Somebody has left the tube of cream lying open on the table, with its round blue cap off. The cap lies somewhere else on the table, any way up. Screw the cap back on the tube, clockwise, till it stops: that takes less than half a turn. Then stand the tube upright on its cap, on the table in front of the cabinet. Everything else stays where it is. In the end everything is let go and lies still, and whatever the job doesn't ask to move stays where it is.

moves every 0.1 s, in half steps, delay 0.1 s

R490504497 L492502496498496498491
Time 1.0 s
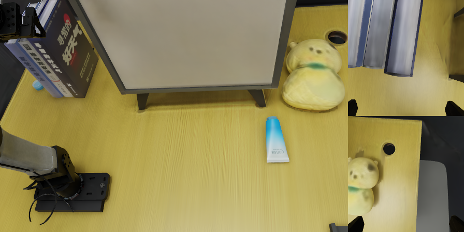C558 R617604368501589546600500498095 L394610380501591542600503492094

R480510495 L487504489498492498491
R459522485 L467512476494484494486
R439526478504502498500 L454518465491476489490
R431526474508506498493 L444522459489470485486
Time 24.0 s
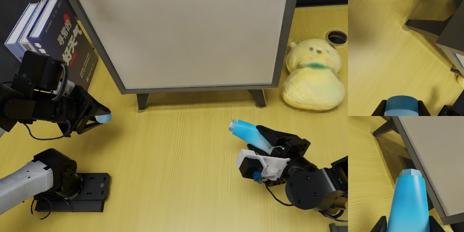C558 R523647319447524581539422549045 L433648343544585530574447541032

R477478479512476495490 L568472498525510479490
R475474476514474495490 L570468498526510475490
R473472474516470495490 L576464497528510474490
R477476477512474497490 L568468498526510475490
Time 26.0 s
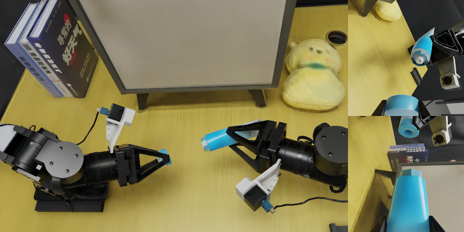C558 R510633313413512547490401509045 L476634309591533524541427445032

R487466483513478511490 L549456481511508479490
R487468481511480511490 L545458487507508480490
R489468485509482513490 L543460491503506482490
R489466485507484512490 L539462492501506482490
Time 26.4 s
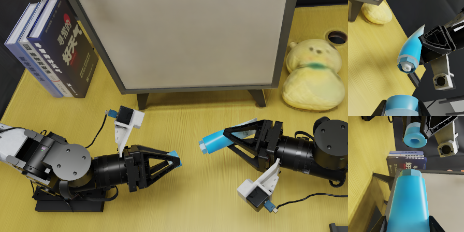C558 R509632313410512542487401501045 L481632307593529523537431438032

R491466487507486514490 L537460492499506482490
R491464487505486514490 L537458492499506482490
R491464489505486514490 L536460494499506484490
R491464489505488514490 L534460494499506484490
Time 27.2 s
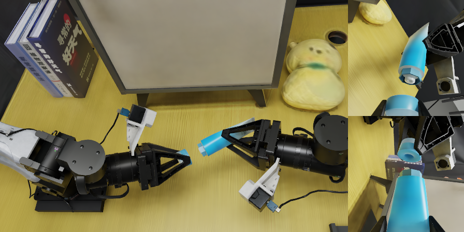C558 R508632312408512537485401495045 L485634308593530522537433436032

R492466492499492516490 L523454489497504482490
R494468494499494516490 L521454489497504484490
R494470496499496514490 L519458491497502484490
R496478496499498510490 L512466495497502486490
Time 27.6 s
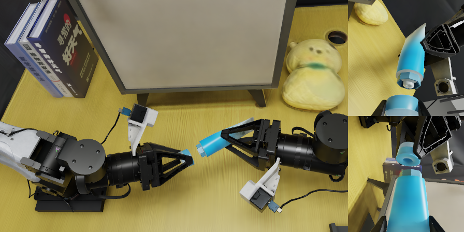C558 R508630312407509535489401495045 L487632307594528521534431436032

R498486498500500506490 L508478498499500490490
R500494500 L504490500
hold
hold
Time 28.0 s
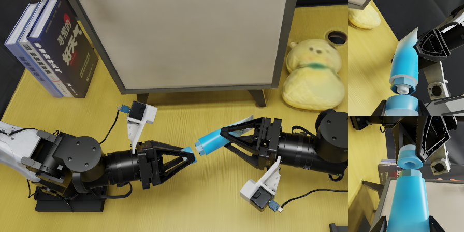C558 R507628311406505534493400495045 L488628306595523520530429436032

hold
hold
L498504500
hold
L498504500
L498504500
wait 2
L498502502500502504490
L498500504498504504490
L498498506498506504490
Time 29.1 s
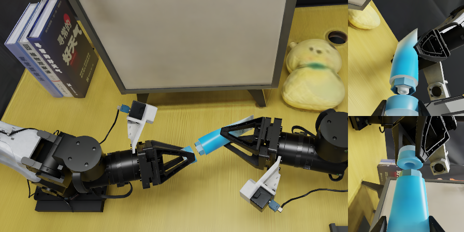C558 R507628311406505534493400495045 L488628307595523521531429436032

L500494504498506502490
L500494498498506502490
L500496496500506502490
L500496496
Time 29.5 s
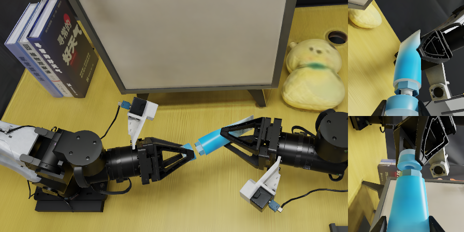C558 R507628311406505534493400495045 L488628308595524519531429437032

L500494498
L500494498
L500494500
hold
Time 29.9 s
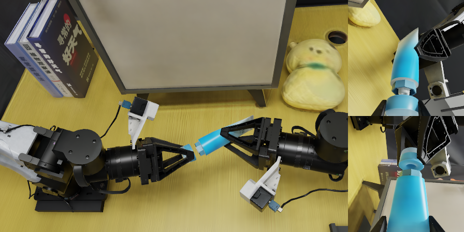C558 R507628311406506534492400495045 L488628307595525518530429436032

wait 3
L504500500
L506502502
L510502503
L514502503
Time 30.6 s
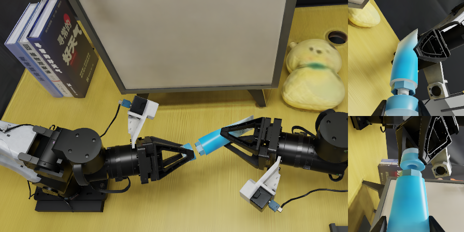C558 R507628311406506534492400495045 L488628308595525518530429436032

L518498503
L518494503
L516492503498502494490
L514492503
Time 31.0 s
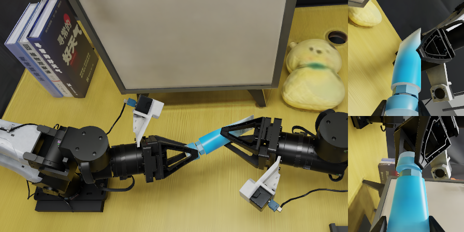C558 R507628312407506535492400495045 L490629309595526517531430436032

R498496498 L510496501
R498496498 L508496498
R498496498 L506496498
L504496500
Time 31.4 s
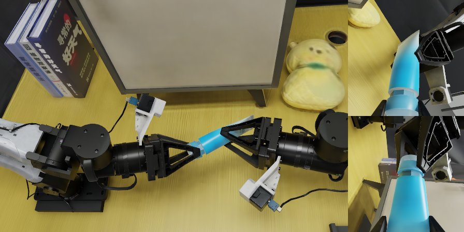C558 R507628312407506535492400495045 L491628309595526517530429436032

L504498500
L504498500
L504498500
hold
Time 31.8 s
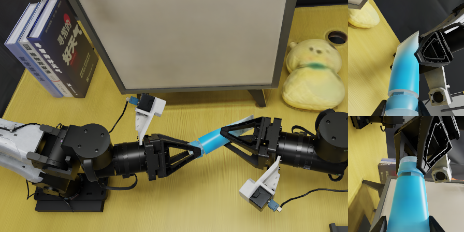C558 R507628312406506535492400495045 L491628309595525517530429436032

hold
hold
hold
L502500500500500500508
L504500500
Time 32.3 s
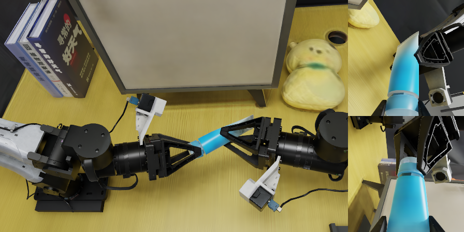C558 R507628312406506535492400495045 L491628309595525517530429436032

L506500502
L506500502
L504500500
hold
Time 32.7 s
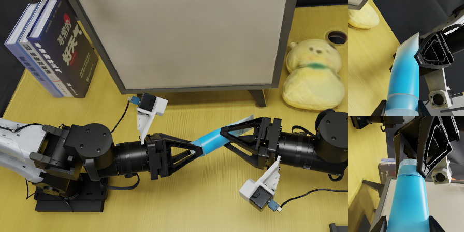C558 R507628312406506535492400495045 L492628309595524518530429436033

hold
hold
R500500500492498498490 L500500500510500505500
R500500498482498493490 L500500500517500509500
R500502498471498486490 L500502500531500516500
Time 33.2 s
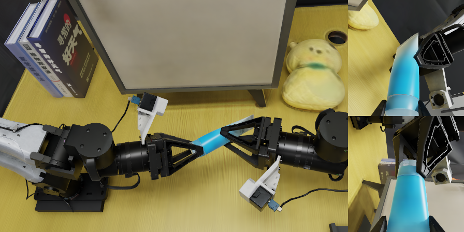C558 R507628312406506535492400497045 L492627309595524518530430435033

R498506498459498479490 L498506502541498521500
R498512494453496477490 L496512502549498525500
R496518492447496475490 L496516502550498527500
R499520490445496475490 L496518502552500529500
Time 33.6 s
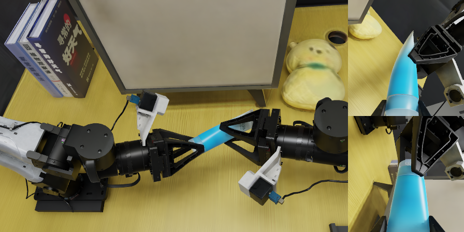C558 R507626313408519533485402514045 L493626310594526523534445424033

R499520490445496475490 L496516502554500529500
R501518488443496475490 L496514502554500529500
R501518486443496475490 L496514502554500529500
R501516484443496475490 L494512502554500529500
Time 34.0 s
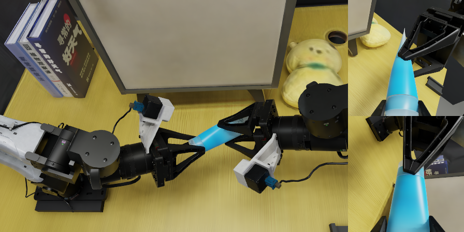C558 R507626314410534528476409534045 L493626310591530530540466415033

R501518484443496475490 L494514502556500529500
R499520484441496474490 L492516502556500531500
R501524482439496474490 L492520502558502534500
R501524484439498474490 L492518504560502534500
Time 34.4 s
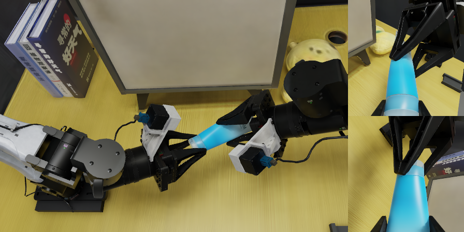C558 R507624314415549518467422554045 L494625309587531538542490410033

R503526482438498472490 L492516504562502534500
R503528480436498472490 L490516501564502536500
R505528480436500470490 L492514502562502536500
R505528480436500470490 L492512502562502536500
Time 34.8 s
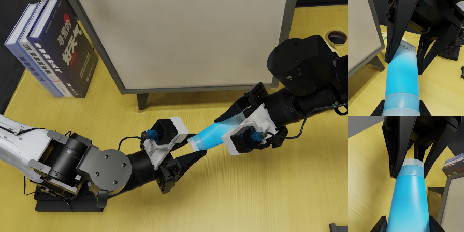C558 R506624315421561502458443571045 L494626309583530547543518412033

R505526480436502470490 L492510504564502536500
R505526480434502470490 L492512504566502536508
R505524480434502470490 L492508504564500536500
R505520482438502470490 L494504502558500532500
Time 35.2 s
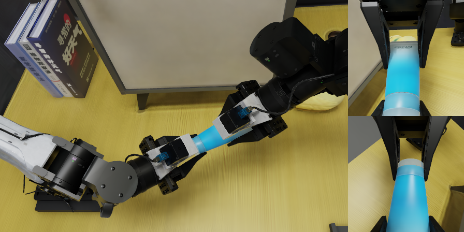C558 R506625315428568486453468582045 L494627308580528554538547420033

R505516482442500472490 L494500502552500527500
R507512482457500479490 L494500502537500518500
R507512482471500486490 L496498500523500511500
R507512482481500491490 L496500500514500505500
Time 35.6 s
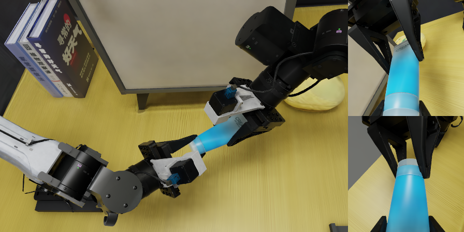C558 R506626315434570472452490587045 L494627308577525559530567432033

R505514484483500491490 L496502502510498505500
R505514486485500491490 L494502502508498502500
R505514486485500491490 L494504502506496502500
R505514488486500493490 L494504504506496502500
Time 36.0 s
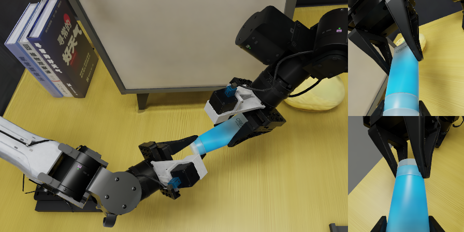C558 R506625315435570470452493588045 L494627307578524559529569434033

R504514492488500493490 L494504506504496502500
R504512494492500494490 L494502508504496502500
R504512496496500494490 L496502508
R504510496 L496502508
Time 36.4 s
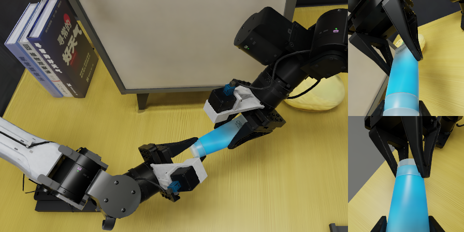C558 R506626314435569467452497588045 L494627307578523558528570434033

R504510498 L496502508
R506510500 L496500506
R506508502 L496500506
R506508500 L496500506
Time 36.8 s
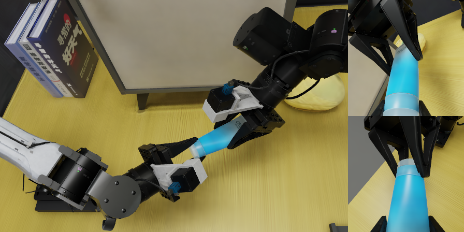C558 R506626314436569467453499588045 L494627307578524559528571435033

R506508500 L498500506
R506506500 L498500504
R506506500 L498500504
R506506500 L498500504
R506506500 L498500504
R506506500 L498500504
R504506500 L498500504
R504504502 L498500504
R504504500 L498500504
R504504500
R504504500
R504504498
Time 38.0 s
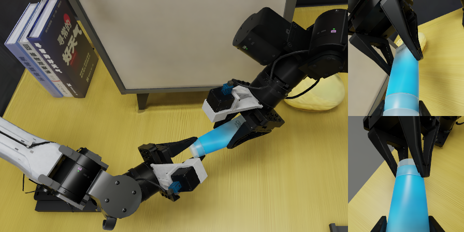C558 R506626315436569467453498588045 L493628307577524559528571436033

R504504498
R504504498
R504504498
R504504498
R504504498 L498498500500500500514
R504504498
R502502498 L496498496498500500507
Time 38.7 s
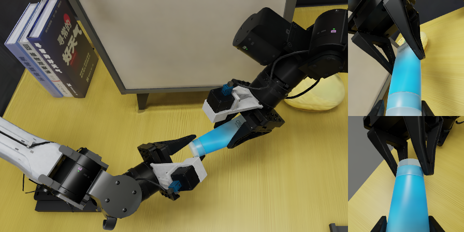C558 R506627315436570468453498588045 L493628308576523561529572437042

L495500490
L481498483498504500508
R498496496 L467496476498504500508
R496500498500496500490 L451496477494504502506
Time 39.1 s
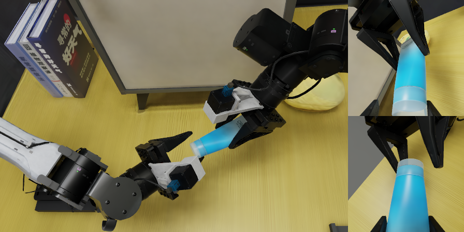C558 R507627315437571468453498588045 L491628308575523562530572437052

R492500502504494500490 L443498481490504503500
R486508507514490495490 L441500508480504507500
R471500516526484500490 L448506525473506514500
R462492524536480500490 L455510541465508520500
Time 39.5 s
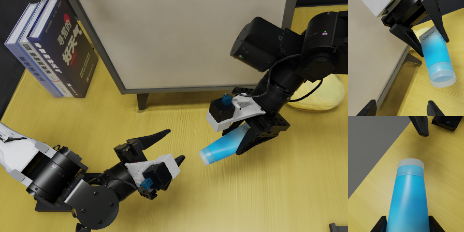C558 R509633314446577465450504586045 L481624309574523564534569436055

R460492530542478501490 L463514546458510526500
R466492528536484502490 L479518523462516524500
R468498528536484500490 L477520513460520526500
R470500530538482498490 L471522510456522527500
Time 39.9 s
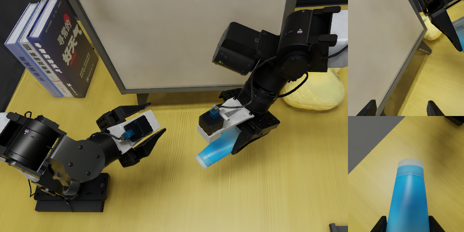C558 R506634315454584470441497581045 L474621322568532566538562431055

R466494530534486502490 L478518505461520524500
R466496532536484500490 L468512502457520521500
R468500534538482498490 L464514498455520523500
R464494532534484502490 L471512490459522522500
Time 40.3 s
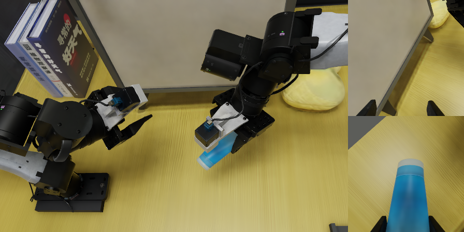C558 R505637317465591478432492573045 L466620332563547562537552423055

R466500532536482500490 L471512484459522522500
R466502536538480496490 L471514476459524520500
R462504540544478495490 L477510475461524516500
R461508542547476493490 L486506467467524512500
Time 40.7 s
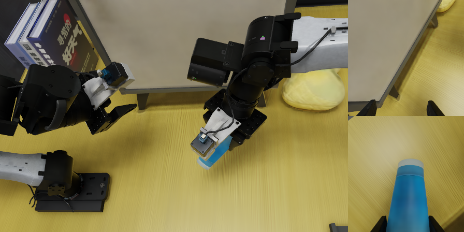C558 R503640319474596488424487563045 L458620338555560558538543418055

R465510542547476491490 L505508456474528506500
R465508544547476491490 L513508455480528503500
R465508546547476491490 L519504457482526501500
R467510546547474489490 L520500461484524499500
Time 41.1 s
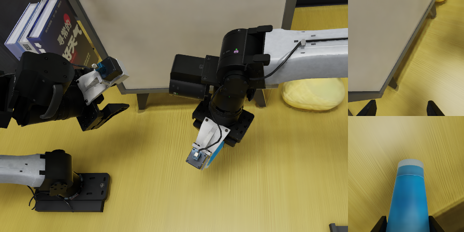C558 R499644321484599502414485549045 L455621338553566553535539415055

R465508546547474489490 L520498465486522497500
R465508546549474489490 L520496467486520497500
R465508546549474489490 L520496471488518497500
R465508546549474489490 L516500475490516497500
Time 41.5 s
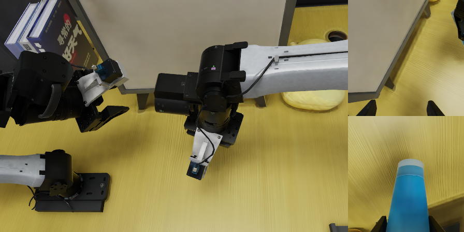C558 R497647324492598516407487535045 L455621336555567550532537413055

R463506548549474489490 L513504481492512500500
R463506548549474489490 L509504487494508500500
R463504548551476489490 L504504492
R463504548551474489490 L502502496
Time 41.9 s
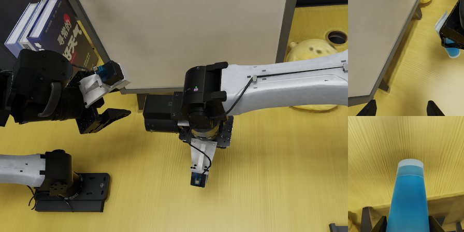C558 R494652327500594535402494517045 L457621334558569544527534410055

R461502548551474489490
R457500549551474489490
R453502547551476491490
R453504545549476493490
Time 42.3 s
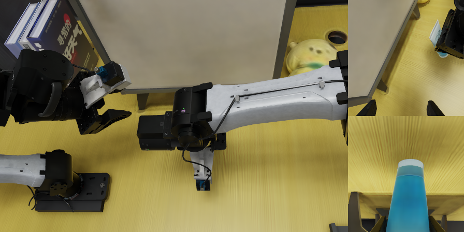C558 R492657330505586551400504503045 L457621333558569543527533410055

R460508540542482497490
R462506534534486502490
R468506530530492506490
R474504525524494505490
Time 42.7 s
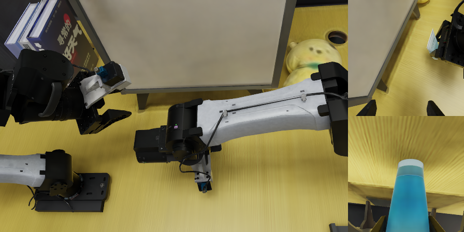C558 R489661332505578562401510494045 L457621333558569543527533410055

R477506521520496507490
R477508517518498507490
R479510517515500509490
R479508515515500509490
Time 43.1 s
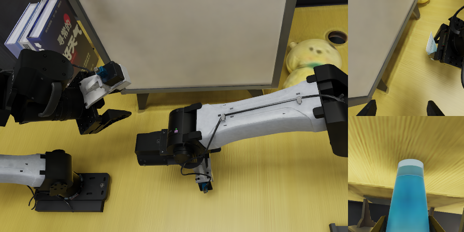C558 R488663333504576564401512493045 L457621333558569543527533410055

R481506515515500509490
R481508515513500509490
R481508515511500509490
R481508515509502509490
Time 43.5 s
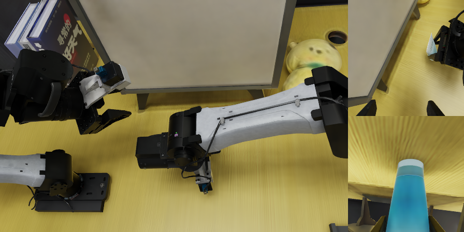C558 R488664333504575566401512492045 L457621333558569543527533410055

R483508513508502508490
R483508513508502508490
R483508513508502508490
R483508513508502508490
R483508511508502508490
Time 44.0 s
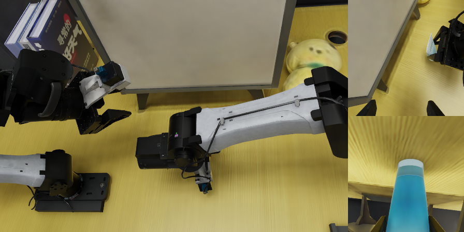C558 R488664333503574568401511492045 L457621333558569543527533410055

R488506507506502506490
R494506504
R498506502
R500506500
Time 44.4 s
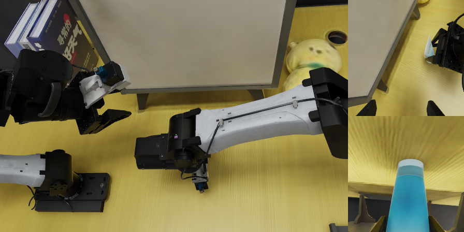C558 R486664334500572570401508492045 L457621333558569543527533410055

R502506498
R502506498
R502506498
R502506498
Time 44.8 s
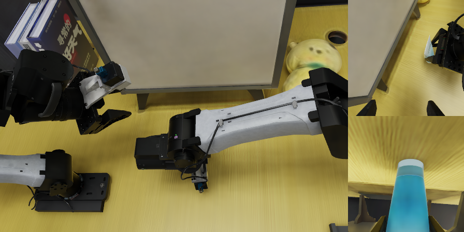C558 R486664334500571570401508493045 L457621333558569543527533410055

R502506498
R502506498
R502506498
R502506496
R502504498
R500502498
hold
R500500500
R500498500498500498514
hold
R498496500500498498509
R496474502
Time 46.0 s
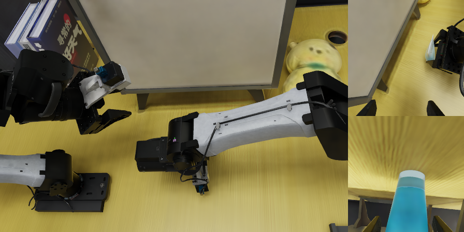C558 R486668334503573569401510493057 L457621333558569543527533410055

R494458504504498506500
R494458506504500506500
R494458506504500506500
R494460502504500506516
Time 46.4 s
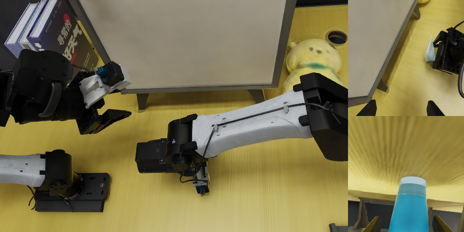C558 R486668334503573568401511493058 L457621333558569543527533410055

R498466500504498504516
R499462484504500504511
R500458470
R499442454
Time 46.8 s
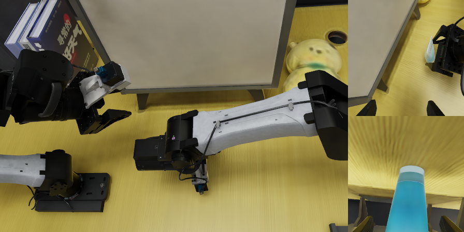C558 R486665333502573568401510493074 L457621333558569543527533410055

R500430440
R504412432
R510406432
R517426443503502490500
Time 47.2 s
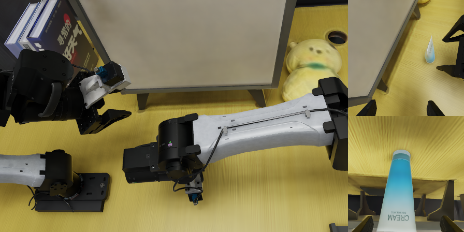C558 R483650323496573568400502492075 L457621333558569543527533410055

R529462456505498488500
R541506478505498476500
R537520492505500476500
R528518502505502480500
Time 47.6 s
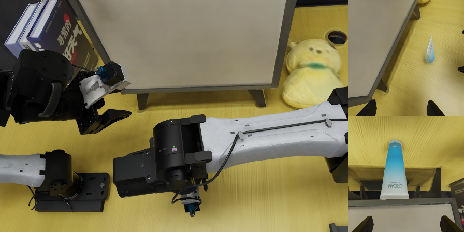C558 R482640316491573568401497490075 L457621333558569543527533410055

R524518503505502482500
R522518501505502484500
R522518501505502484500
R522518501505500484500
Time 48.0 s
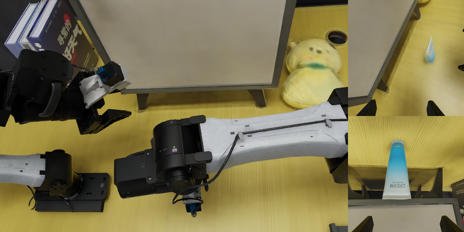C558 R483640316493573568400499490075 L457621333558569543527533410055

R520516501503500484500
R518512499503500486500
R514506499501500488500
R516504501501500490500
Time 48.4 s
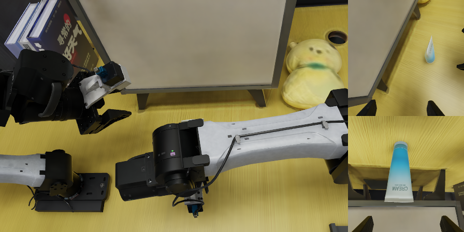C558 R484642316495572569400501491075 L457621333558569543527533410055

R516500501501500490500
R516498501501500490500
R516498503501500490500
R516498503501500490500
R516496501501500490500
